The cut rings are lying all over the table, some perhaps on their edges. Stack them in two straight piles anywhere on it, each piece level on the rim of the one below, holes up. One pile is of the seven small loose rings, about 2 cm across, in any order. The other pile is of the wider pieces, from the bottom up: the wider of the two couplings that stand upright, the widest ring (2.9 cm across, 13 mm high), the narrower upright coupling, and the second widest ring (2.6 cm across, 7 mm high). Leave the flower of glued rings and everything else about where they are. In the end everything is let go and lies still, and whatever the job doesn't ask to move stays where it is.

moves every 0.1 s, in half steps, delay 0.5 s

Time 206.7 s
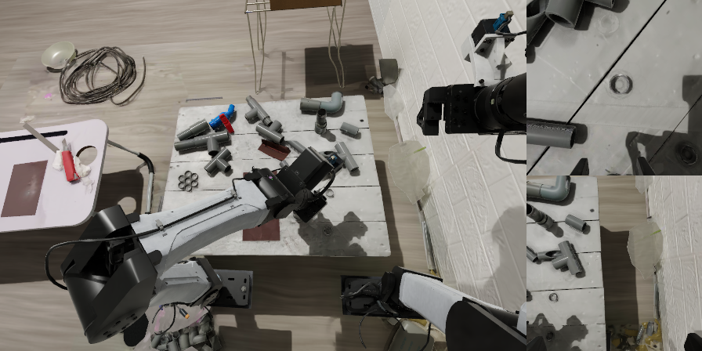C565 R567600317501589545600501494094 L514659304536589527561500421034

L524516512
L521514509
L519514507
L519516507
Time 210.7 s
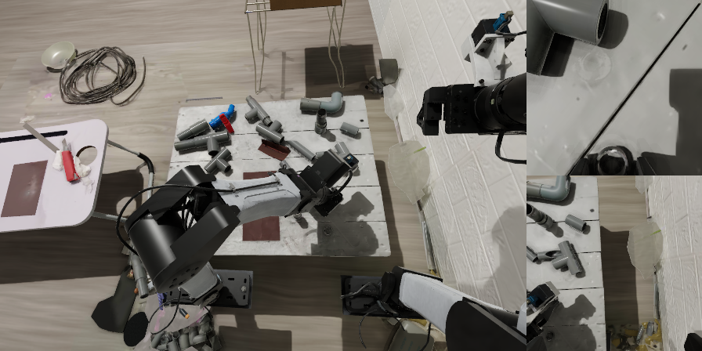C565 R567600317501589545600501494094 L526672311539588529560499420034

L501502502500502500495
L500502500498502501494
L499502498498502501494
L499502498499502502494
L498502499499502502494
L498500499498502501494
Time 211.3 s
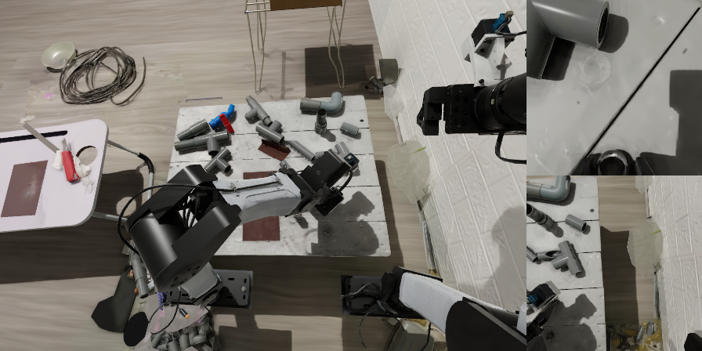C565 R567600317501589545600501494094 L526672312539587529560500420033

L497502497498502501494
L497502497498502501494
L497502497499502502495
L497502497498502501495
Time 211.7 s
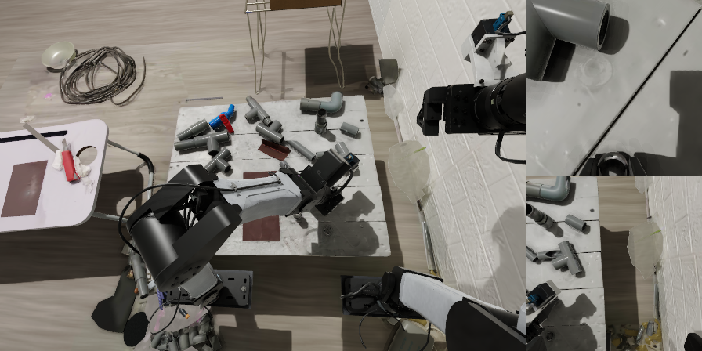C565 R567600317501589545600501494094 L526673312539587529560500420023

L497486497498502501507
L497472497
L495440495
L495408495
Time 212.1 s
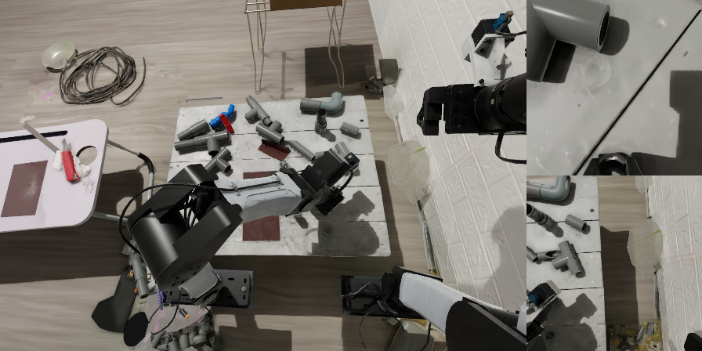C565 R567600317501589545600501494094 L526673312539587529560500420020

L485380490501500498500
L475370484
L447384465
L424396451493498506500
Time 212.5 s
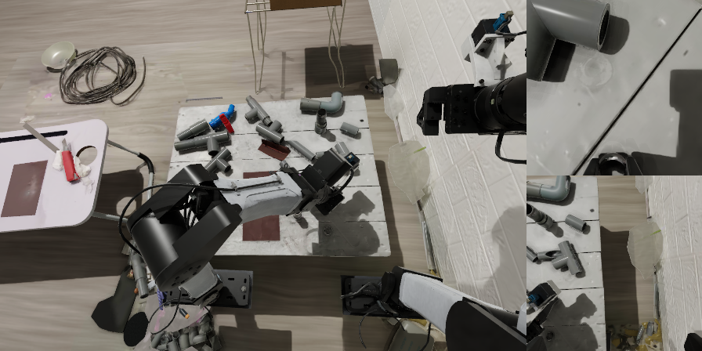C565 R567600317501589545600501494094 L526672312539588529560500420020

L410428438492498508500
L405452437492498508500
L419476448494498508500
L414510447492498508500
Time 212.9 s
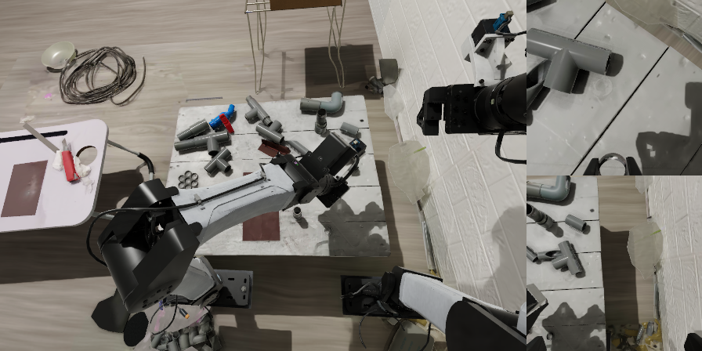C565 R567600317501589545600501494094 L527654312542585531560500420020

L416530447493498510500
L432528457492500508500
L449530467495500505500
L462536477
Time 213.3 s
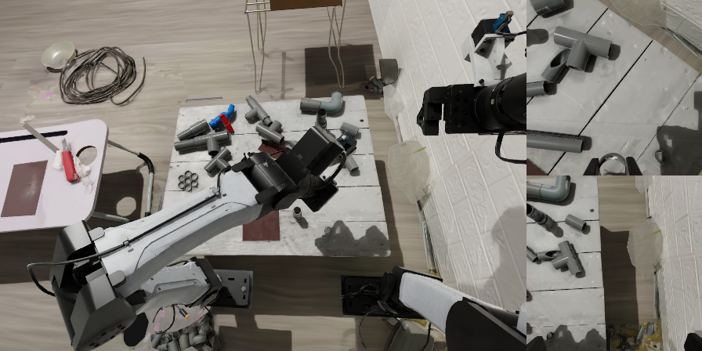C565 R567600317501589545600501494094 L517640305543584532561500421020

L467540480
L480532489
L491522496
L493520498
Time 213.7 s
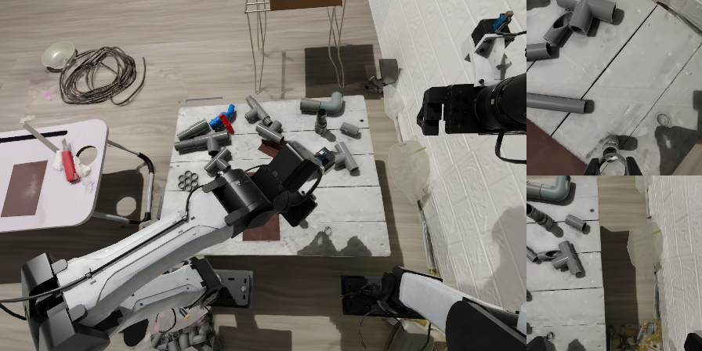C565 R567600317501589545600501494094 L507642299540586531562500421020

L493516498
L496512499
L496512499
L496514499
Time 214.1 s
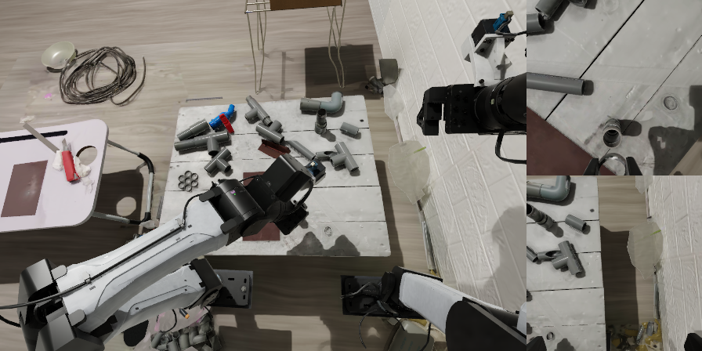C565 R567600317501589545600501494094 L503648296537588529562500422020

L494512500
L496510499
L496506499
L496504499
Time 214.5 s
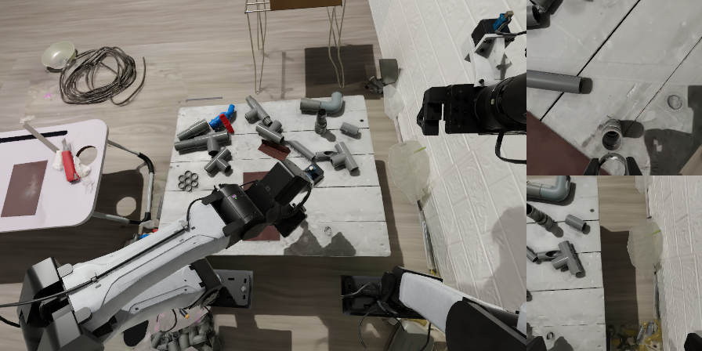C565 R567600317501589545600501494094 L503651296537588529562500422020

L495504497
L493504498
L493504496
L493504496
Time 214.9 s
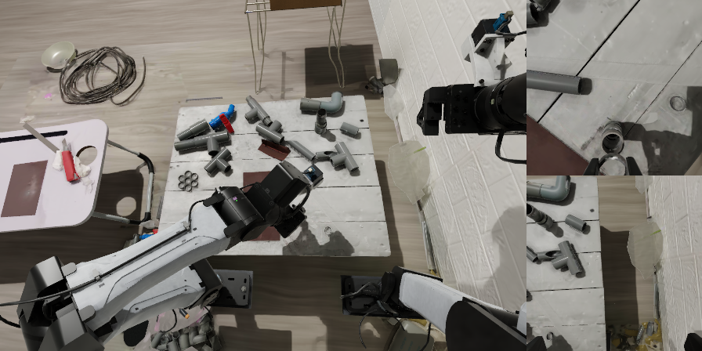C565 R567600317501589545600501494094 L503653296538588530562500422020

L493504496
L493504496
L493504496
L493504496
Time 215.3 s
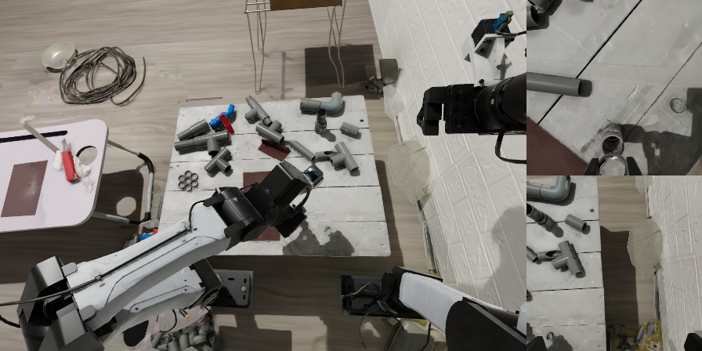C565 R567600317501589545600501494094 L503653296538587530562500422020

L493502496
L496498499
hold
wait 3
L504504499
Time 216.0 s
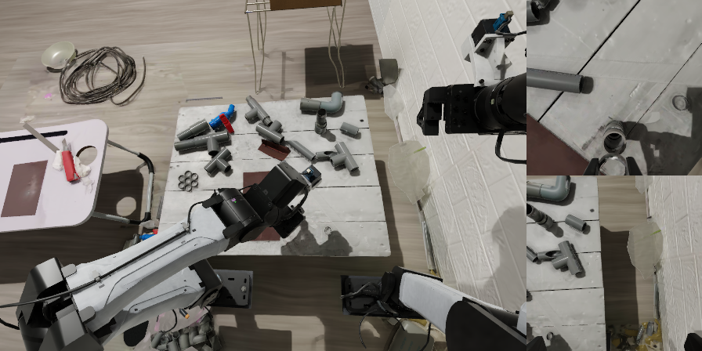C565 R567600317501589545600501494094 L502654296538587530562500422020

L506506500
L507508502
L509512504
L509516504
L509518502
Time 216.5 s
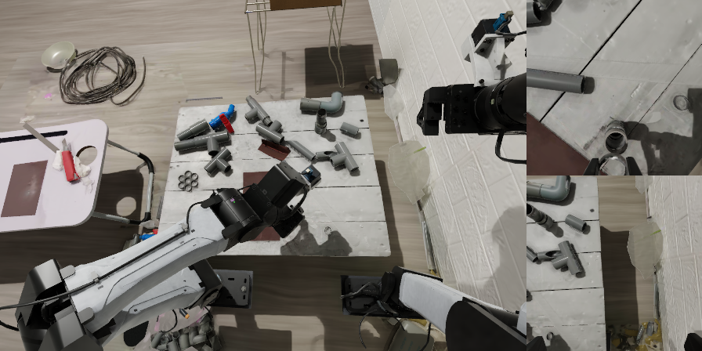C565 R567600317501589545600501494094 L502654296538587530562500422020

L509518502
L509516502
L506516500
L506516498
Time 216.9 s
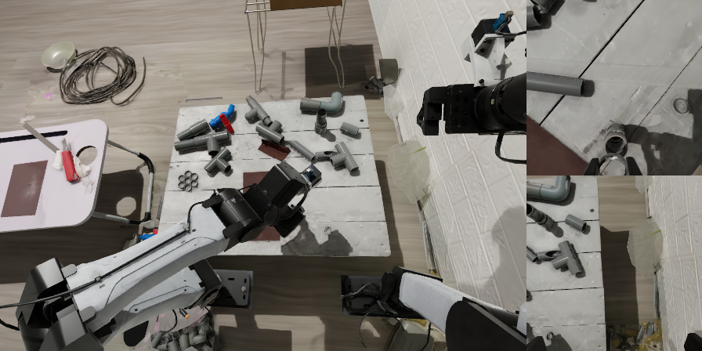C565 R567600317501589545600501494094 L502654297539587531562500422020

L506516498
L506516498
L504516499
L504514499
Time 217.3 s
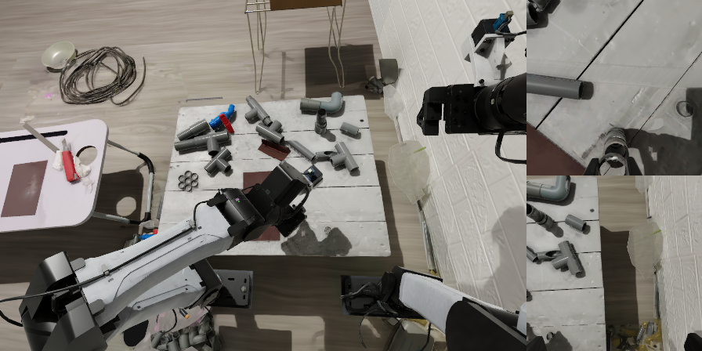C565 R567600317501589545600501494094 L503656297538587531562500422020

L504514499
L504512499
L503512497
L503510497
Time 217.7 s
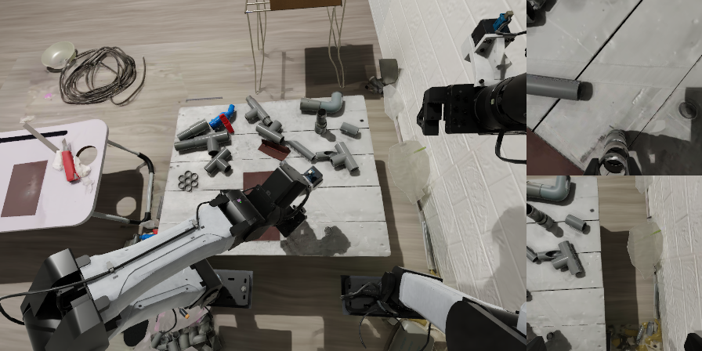C565 R567600317501589545600501494094 L503657297538587531562500422020

L503510497
L503508497
L503508497
L503508495
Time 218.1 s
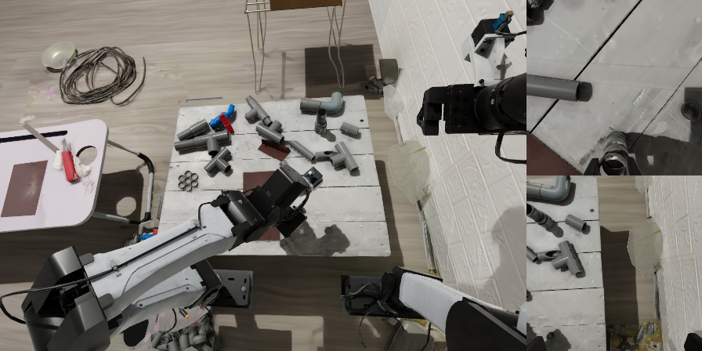C565 R567600317501589545600501494094 L503659297539587531562500422020

L501508498
L501508498
L501508498
L503508495
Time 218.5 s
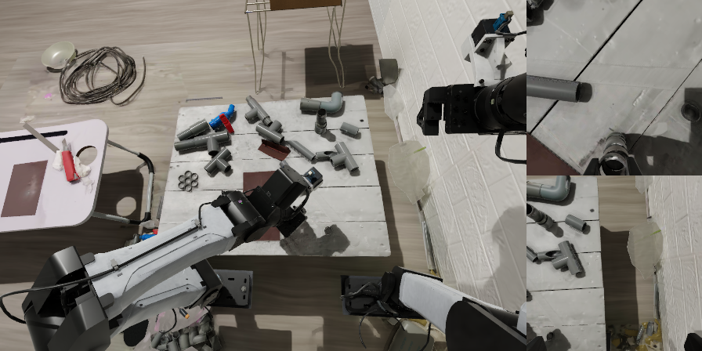C565 R567600317501589545600501494094 L503659297539587531562500422020

L503508495
L501508498
L501506498
L501506498
L501506498
L499506498
L499506498
L501506498
L501504498
L501504498
L501504498
L501504498
L501504498
L501504498
L501504498
L501504498
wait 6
L503498497
L505498496498500499500
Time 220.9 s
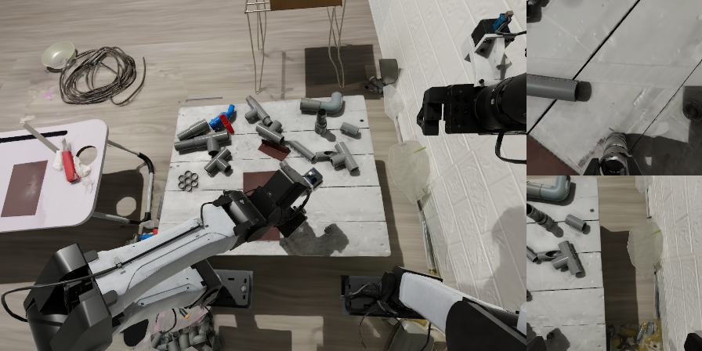C565 R567600317501589545600501494094 L503660297538587531562500422020

L503498497
hold
hold
hold
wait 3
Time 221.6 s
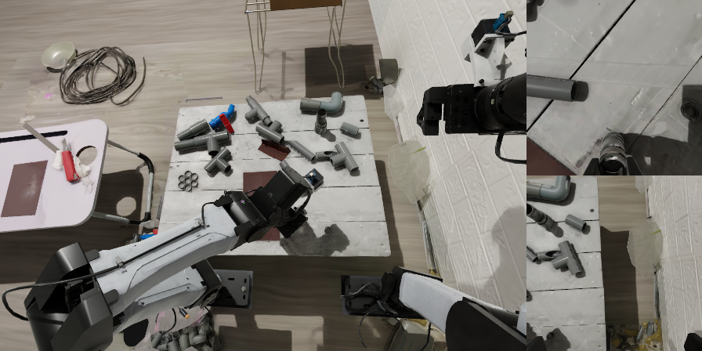C565 R567600317501589545600501494094 L504660297538587530562500421020

L500498500499500498515
L500498500499500498515
L502498499500500500510
hold
hold
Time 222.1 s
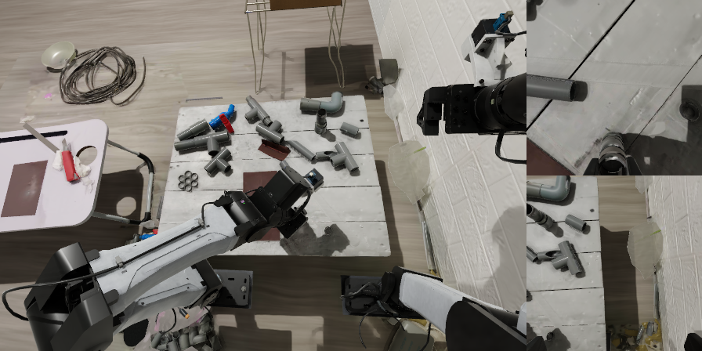C565 R567600317501589545600501494094 L504660297539587530562499421020

hold
L499484502
L499472502
L499460502
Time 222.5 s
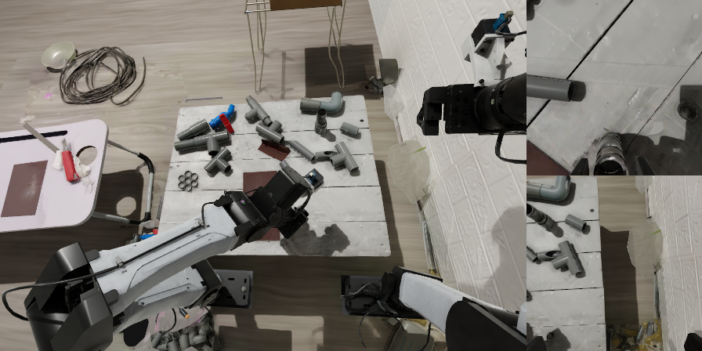C565 R567600317501589545600501494094 L504660296539587529562498421034

L501454504
L499460502
L496470501
L494482500
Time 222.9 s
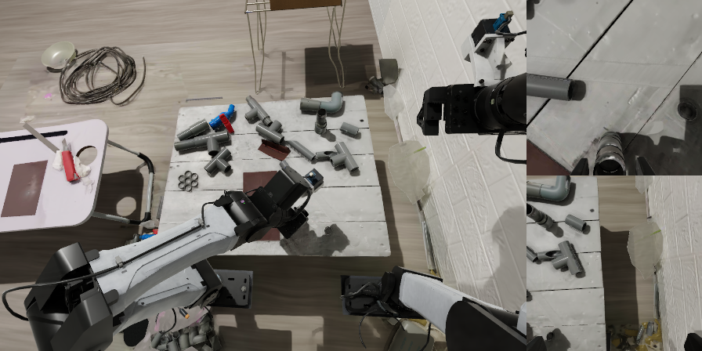C565 R567600317501589545600501494094 L504660296539588529562498422034

L496486499
L498486501
L501486502
L501484504
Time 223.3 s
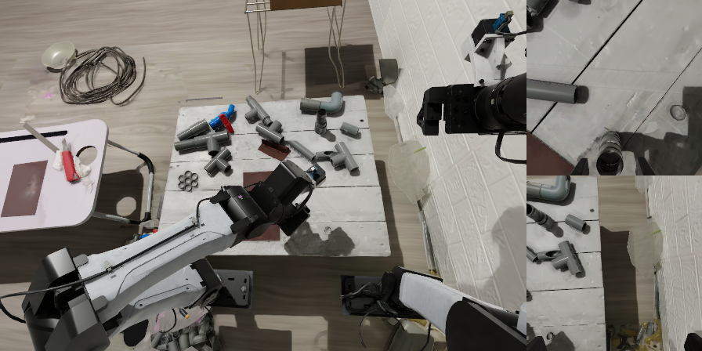C565 R567600317501589545600501494094 L505655297539587529562498422034

L501484504
L501484504
L501484504
L501484504
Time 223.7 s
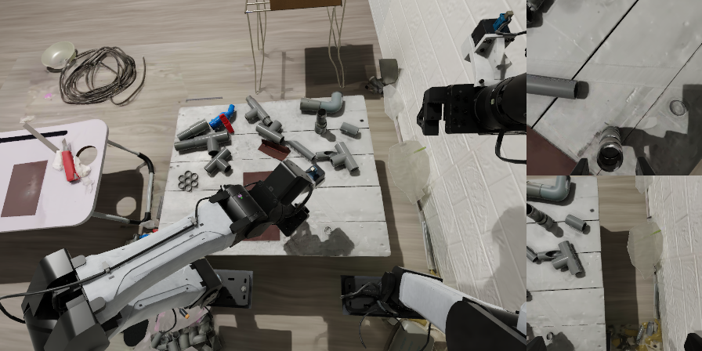C565 R567600317501589545600501494094 L504655296538588528562498422034

L501484504
L501486504
L501492504
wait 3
L504488499500496500500
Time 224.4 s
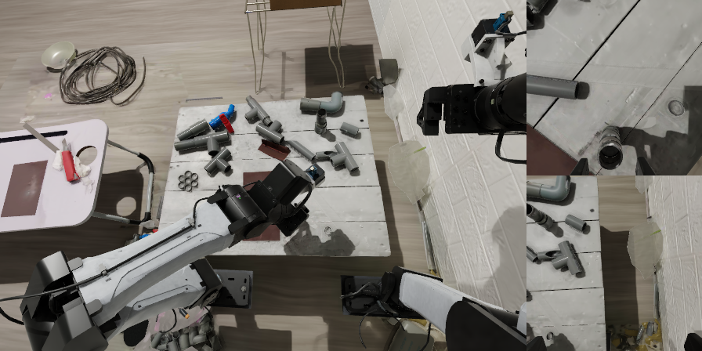C565 R567600317501589545600501494094 L504653296539588529562498422034

L505474496502492501500
L529478479502482501500
L548490464502470501500
L537504469499470504500
L530528475497460505500
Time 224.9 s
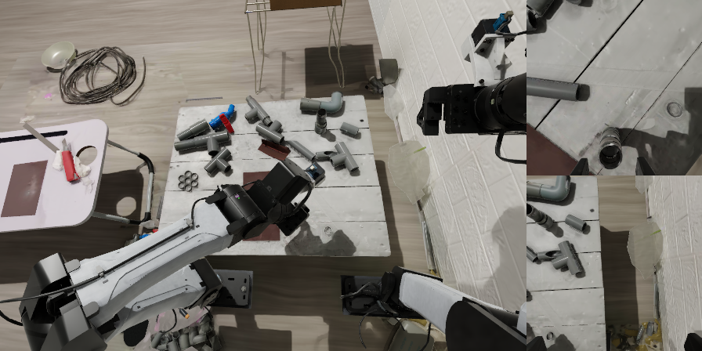C565 R567600317501589545600501494094 L504653296539587529562498422034

L528538480499454504500
L524536481501462504500
L525538485504464499500
L522536496505464496500
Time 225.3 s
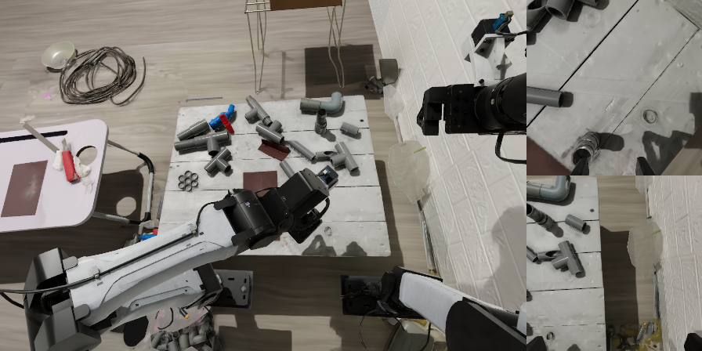C565 R567600317501589545600501494094 L511648291539587531564499423034

L521534500507468496500
L515536500506472498500
L510532506505474496500
L506530507506478498500
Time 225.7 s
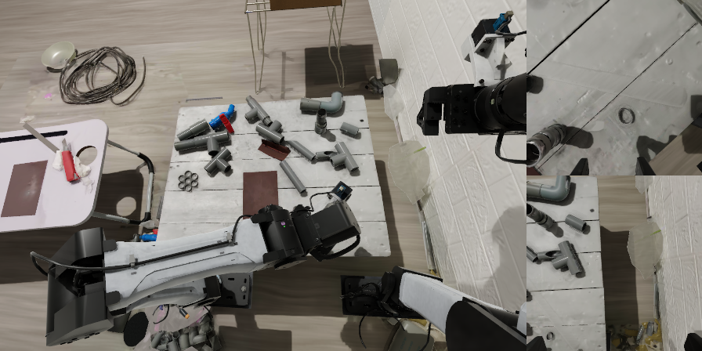C565 R567600317501589545600501494094 L516653285532589533572500431034

L504528505506482498500
L499528504506484500500
L495528505504486501500
L491532507505488503500
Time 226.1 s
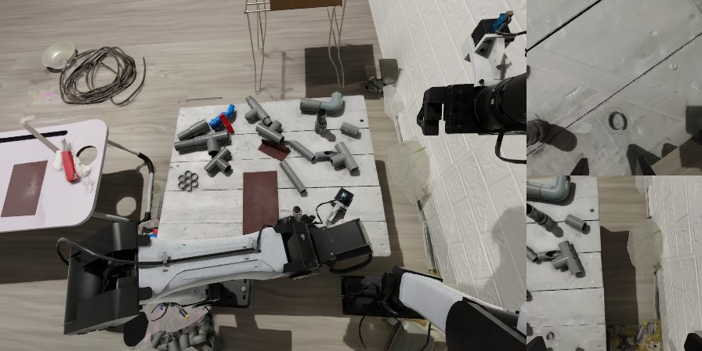C565 R567600317501589545600501494094 L519659282527589538582500442034

L490532507504490505500
L487532506504492507500
L483532505504494507500
L483528505504496507500
